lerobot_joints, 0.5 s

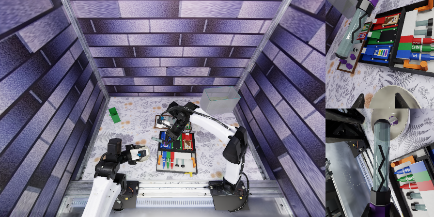R joints 46 109 104 -79 -40 -7, 186 40 206, -40 50 -77, 67 -41 -62, 21. L joints -6 24 25 -43 42 66, 161 176 158, 49 -72 -50, -83 -22 -51, 38. Camera -143 68 886, 65 0 -76, 0 -100 0
{"right_j1.pos": 45.9, "right_j2.pos": 109.1, "right_j3.pos": 104.2, "right_j4.pos": -79.3, "right_j5.pos": -39.9, "right_j6.pos": -6.6, "right_grip.pos": 22, "left_j1.pos": -6.0, "left_j2.pos": 24.2, "left_j3.pos": 24.8, "left_j4.pos": -42.8, "left_j5.pos": 42.2, "left_j6.pos": 65.9, "left_grip.pos": 40}

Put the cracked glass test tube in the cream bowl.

{"right_j1.pos": 45.9, "right_j2.pos": 109.1, "right_j3.pos": 104.2, "right_j4.pos": -79.3, "right_j5.pos": -39.9, "right_j6.pos": -6.6, "right_grip.pos": 10, "left_j1.pos": 0.0, "left_j2.pos": 47.1, "left_j3.pos": 37.0, "left_j4.pos": -44.0, "left_j5.pos": 62.8, "left_j6.pos": 103.2, "left_grip.pos": 41}
